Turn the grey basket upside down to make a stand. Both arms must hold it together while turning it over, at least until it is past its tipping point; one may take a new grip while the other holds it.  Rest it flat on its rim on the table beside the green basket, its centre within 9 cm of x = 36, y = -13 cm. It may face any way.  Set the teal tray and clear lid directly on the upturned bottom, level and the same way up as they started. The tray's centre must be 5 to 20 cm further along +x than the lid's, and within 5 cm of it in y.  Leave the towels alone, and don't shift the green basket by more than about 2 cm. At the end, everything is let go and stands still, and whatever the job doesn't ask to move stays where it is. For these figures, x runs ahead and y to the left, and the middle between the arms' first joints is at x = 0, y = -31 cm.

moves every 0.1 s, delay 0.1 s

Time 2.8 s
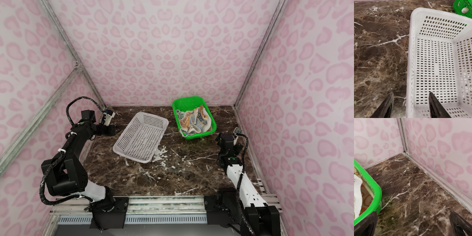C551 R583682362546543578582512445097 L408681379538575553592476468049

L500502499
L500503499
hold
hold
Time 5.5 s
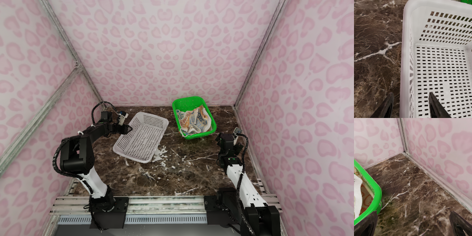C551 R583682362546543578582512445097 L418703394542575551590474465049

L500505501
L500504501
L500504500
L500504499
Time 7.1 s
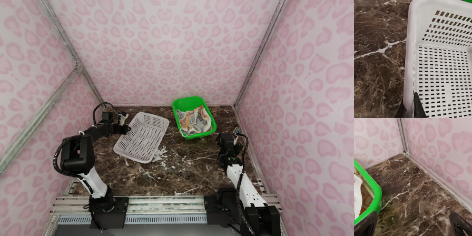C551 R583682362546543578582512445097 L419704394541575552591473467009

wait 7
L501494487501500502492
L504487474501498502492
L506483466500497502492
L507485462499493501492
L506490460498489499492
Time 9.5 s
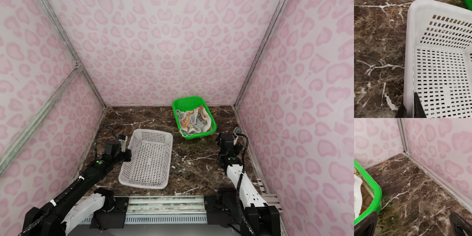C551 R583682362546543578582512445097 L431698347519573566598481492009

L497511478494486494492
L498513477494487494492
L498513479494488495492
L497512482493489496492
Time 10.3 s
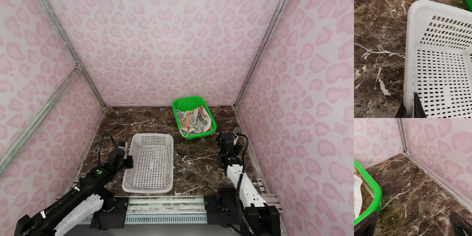C551 R583682362546543578582512445097 L434700339517572568597478499009

L493514484493491499492
L492513487493492499492
L491511489493493500492
L490511490493493500492
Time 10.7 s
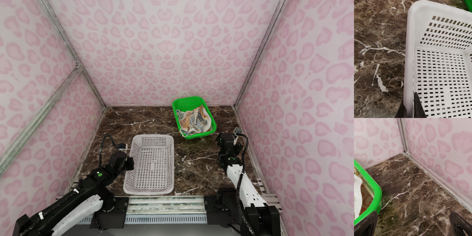C551 R583682362546543578582512445097 L434700338517571568597476500009

L490511491493493500492
L490511491492493500492
L491511491493493500492
L492509491493494500492
L494508492494496499492
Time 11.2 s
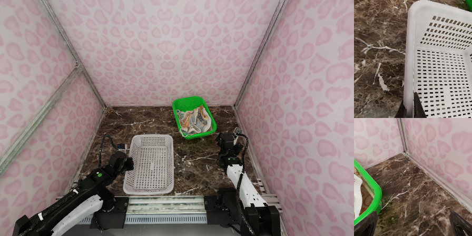C551 R583682362546543578582512445097 L433701337516572568597476503009

L495507493495497500492
L497506494496499501492
L497505495496500501492
L498504496497500501492
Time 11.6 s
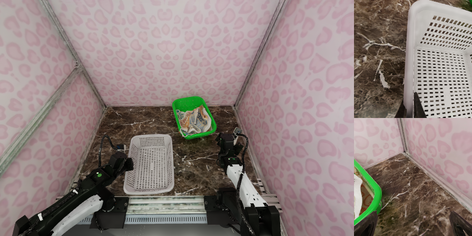C551 R583682362546543578582512445097 L433701337515572567596474506009

L499503497
L499503497
L499503497
L499503497
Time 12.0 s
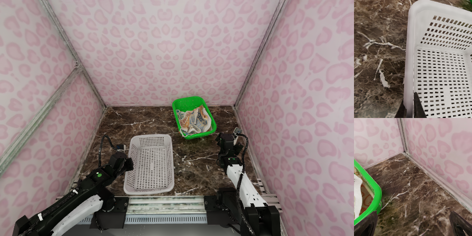C551 R583682362546543578582512445097 L433701336515573567596474507009

L499503498
L499503498
L500503498
L500503498
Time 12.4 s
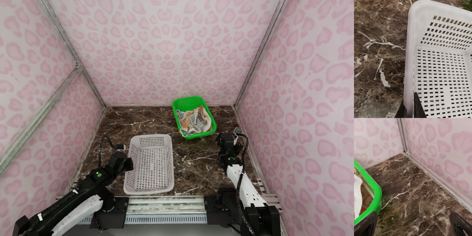C551 R583682362546543578582512445097 L433701336515573567596474507009

L500503498
L500503498
R500500500500500500460 L500503498499502501540
R500500500500500500460 L500503498499502501540
R500500500500500500471 L504496503502501498529
R500500500500500500491 L513480517511499491500
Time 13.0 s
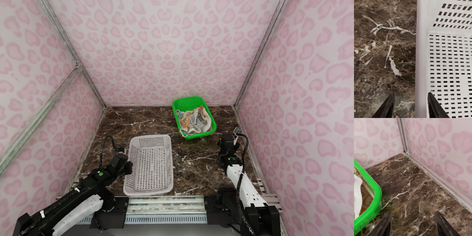C551 R583682362546543578582512445054 L429708331507583556599486507048

R500500500500500500495 L514479519512498490500
L514479519512498490500
L514480519511498490500
L513482518511499491500
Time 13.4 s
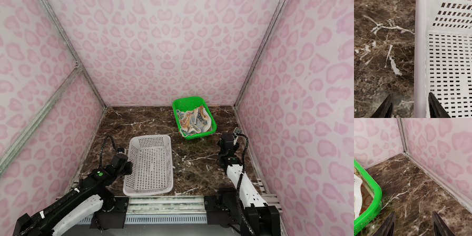C551 R583682362546543578582512445049 L429707331509581558598484508048

L510472507509499492500
L507462496508500494500
L503454486506500496500
L499466488503499498500
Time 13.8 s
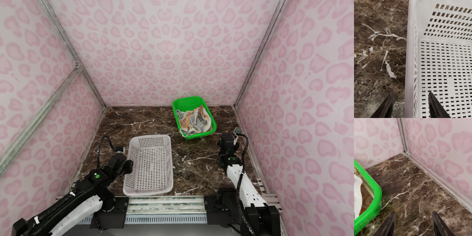C551 R583682362546543578582512445049 L432698331515575564597476505048

R491494508495494498500 L496472487498501504500
R483488517491488495500 L497475485494504509500
R474481524487482493500 L502472490493509511500
R470476526487478492500 L505473495493511511500
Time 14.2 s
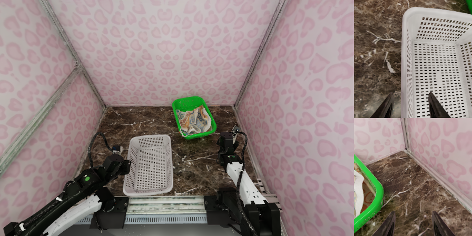C551 R580680365541547578586507450049 L434687327517576562598479500048

R468478523485477492500 L504484500492513513500
R467482520484476492500 L507490503492516513500
R465485518483476491500 L509492506492519511500
R465486516483475491500 L512492509492520510500
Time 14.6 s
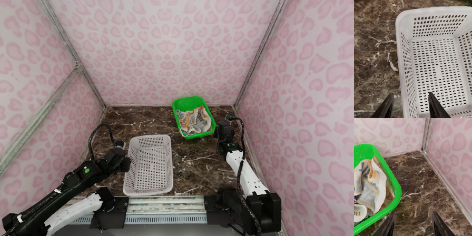C551 R571671374528554579595496470049 L435683328512583554599492491048

R464489514484475491500 L514491511492522508500
R464491513484474492500 L516491512492523506500
R463496511485474492500 L514493513492524505500
R463500510485473492500 L514494513493524504500
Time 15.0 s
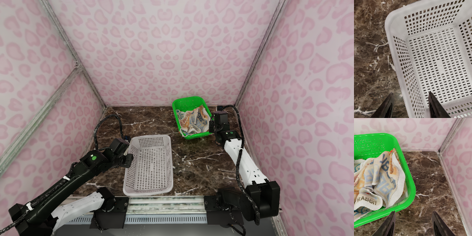C551 R560667380514564576599486494049 L437682333512590543597499475048

R462506507486473493500 L515495514493525503500
R462509506486473493500 L515497514493525502500
R461510505487473494500 L514498515493525501500
R460510505488472494500 L513498516494526500500
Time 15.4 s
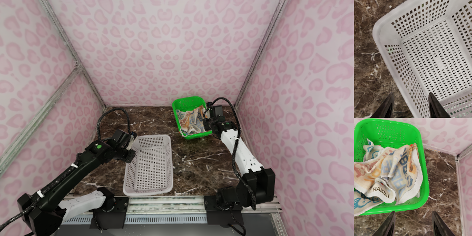C551 R550669384501573568596480520049 L440682338515593532590501456048

R459509504489472495500 L513498517494526498500
R459509503490471495500 L512498518495526497500
R459508502490471496500 L511497519496527495500
R459508500491471497500 L511497519496527494500
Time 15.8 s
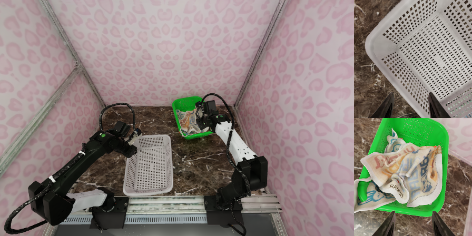C551 R539672387488580559586479546049 L441682344520595522579498439048

R458507498491471498500 L510496520497527493500
R457507496491470498500 L510496520497527492500
R457507495491470499500 L509496521498527491500
R457507493491470499500 L508496521499526490500
